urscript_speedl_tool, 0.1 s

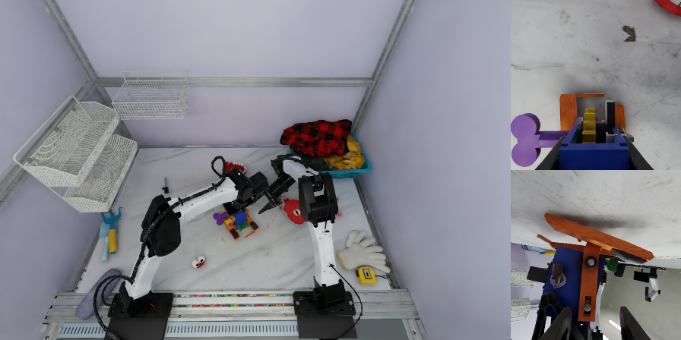R 10 783 428, -72 50 -48, 61 15 -78, 44. L -82 775 430, -25 92 30, 82 4 56, 47. Camera 883, 0 79 62, 100 -1 0

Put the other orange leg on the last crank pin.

speedl(in_tool([-0.009, 0.069, -0.014, -0.18, 0.27, -0.64]), a=5) # right
rq_move(132) # right
speedl(in_tool([0.013, -0.003, -0.040, -0.15, 0.01, 0.34]), a=5) # left
rq_move(250) # left
